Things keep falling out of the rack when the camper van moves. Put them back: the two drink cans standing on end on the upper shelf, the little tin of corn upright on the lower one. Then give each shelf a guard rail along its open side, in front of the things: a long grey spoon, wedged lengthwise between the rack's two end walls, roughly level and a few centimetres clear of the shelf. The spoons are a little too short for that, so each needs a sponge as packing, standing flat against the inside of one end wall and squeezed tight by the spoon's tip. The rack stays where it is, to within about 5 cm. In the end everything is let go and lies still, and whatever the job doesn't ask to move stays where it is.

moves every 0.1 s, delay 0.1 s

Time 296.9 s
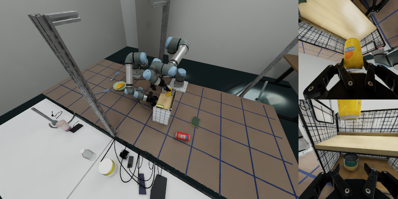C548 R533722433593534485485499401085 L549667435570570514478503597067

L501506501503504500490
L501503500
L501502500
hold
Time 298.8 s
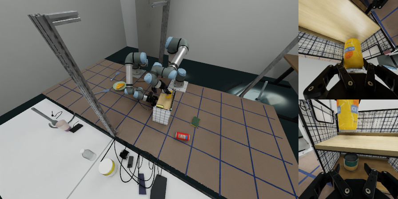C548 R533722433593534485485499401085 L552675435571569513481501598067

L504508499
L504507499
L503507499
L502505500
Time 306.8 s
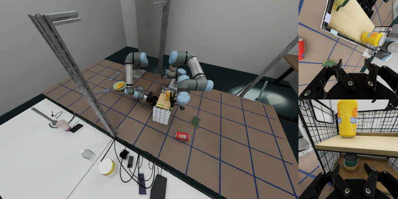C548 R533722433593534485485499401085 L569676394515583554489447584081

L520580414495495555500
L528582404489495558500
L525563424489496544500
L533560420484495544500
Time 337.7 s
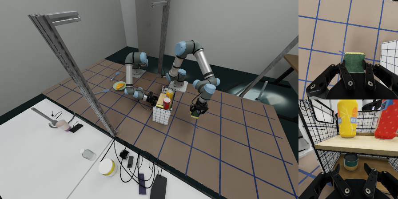C548 R533722433593534485485499401085 L604693379490596473402496521059

L453413528486472518490
L452415532487473520490
L449413538487472522490
L448414542487473524490
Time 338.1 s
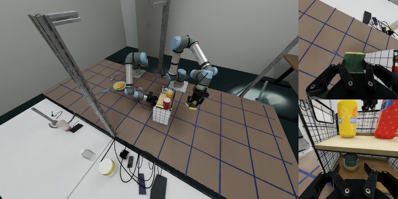C548 R533722433593534485485499401085 L592671386484589458402482499059

L450420543488475524490
L455431541490479522490
L463445535492483519490
L472461527495488514490
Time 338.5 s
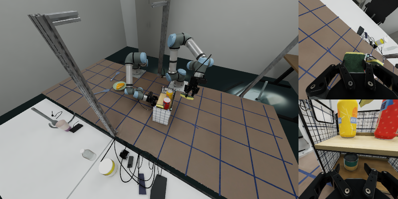C548 R533722433593534485485499401085 L582653394478582447408465484059

L482476518497492509490
L489488511499496505490
L494495506500498503490
L497499503
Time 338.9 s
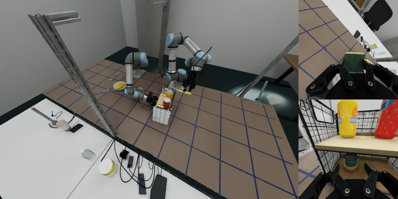C548 R533722433593534485485499401085 L577646399475578442413456478059

L498501502
L499501501
L499502501
hold
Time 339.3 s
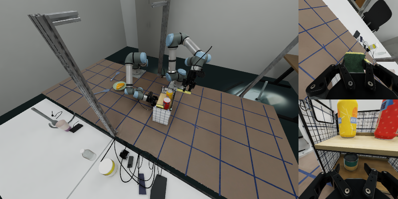C548 R533722433593534485485499401085 L576645400475577442414455478059

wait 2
L497501500
L489503500500499501490
L476506502499498502490
L460509504499496504490
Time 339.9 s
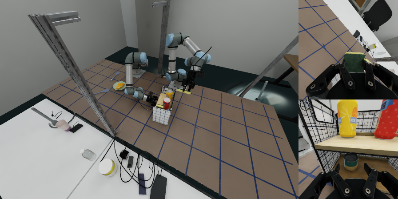C548 R533722433593534485485499401085 L575646400474577442414454477059

L444513507499495506490
L428516512499494509490
L415518519499493511490
L404519527499492513490
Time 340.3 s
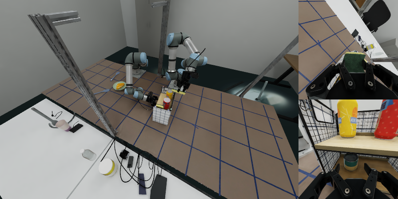C548 R533722433593534485485499401085 L561649402473575440418449474059

L396519536499492516490
L392519545499492518490
L392517554500492520490
L394515563500492522490
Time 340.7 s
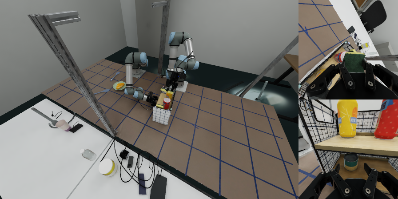C548 R533722433593534485485499401085 L539653409468572438426440469059

L400513569501492523490
L408510574502493524490
L418508575502494523490
L430506572503495522490
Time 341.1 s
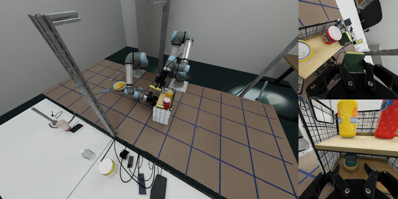C548 R533722433593534485485499401085 L514657425459565436440428465059

L443504566503496520490
L456502555503497517490
L469501541503498512490
L481501527502499508490
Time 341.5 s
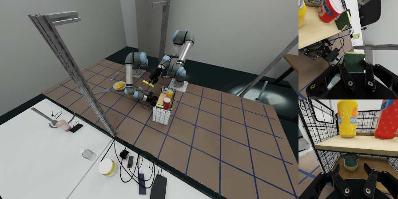C548 R533722433593534485485499401085 L499658441451559436454420461059

L489500515501499504490
L494500508
L497500503
hold
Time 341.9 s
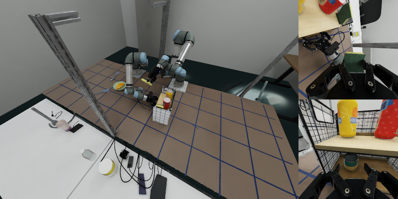C548 R533722433593534485485499401085 L496658446449558437459419459059

hold
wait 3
R497498500
R487492499501501501500
R473484497502502501500
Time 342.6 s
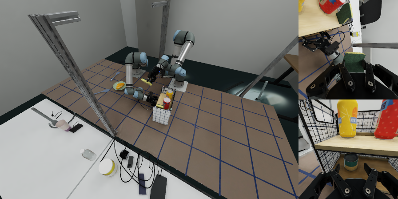C548 R533722433593534485485499401085 L496658446449558436459418459059

R455472496504503502500
R438462498505504502500
R424453502507505502500
R414446509508506501500
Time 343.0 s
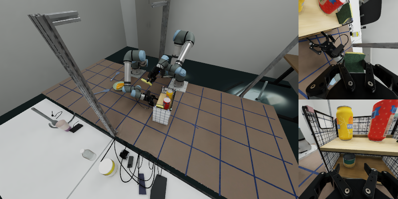C548 R524717432592536484482502402085 L496658446449558436459418459059

R409442517508506500500
R408439526509507500500
R411439534508507499500
R418440541508506498500
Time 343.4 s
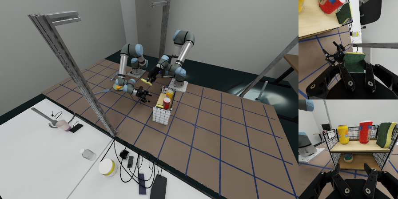C548 R503703435591537482478508403085 L496658446449558436459418459059

R427445544507506498500
R439451543507505497500
R452459539505504497500
R466470530504503498500
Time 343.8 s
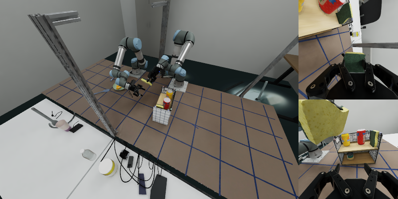C548 R485690445591537480473515405085 L496658446449558436459418459059

R478480521503502499500
R487489512
R493494507
R497497503
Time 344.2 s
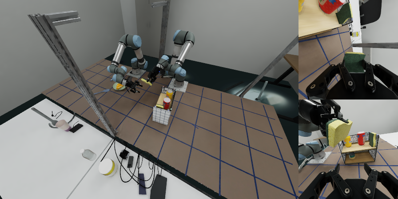C548 R478684451591536479471518406085 L496658446449558436459418459059

R498498502
hold
hold
hold
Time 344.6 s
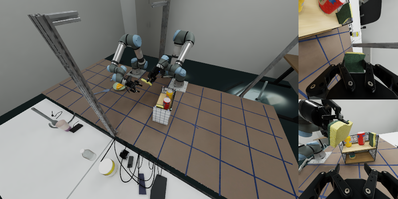C548 R478684451591537479471518406085 L496658446449558436459418459059

R499497500500501499500
R498490502503503499500
R495479504507506498500
R493465507512510498500
